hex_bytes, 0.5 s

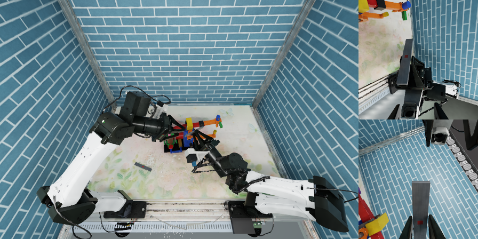R 68 516 353, -57 -26 78, 42 -91 1, 17. L -5 449 319, 84 51 19, 53 -85 -3, 39. Camera 861, 0 77 64, 100 1 0

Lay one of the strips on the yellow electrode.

8758027C67E285481AFFF800800800800800800986
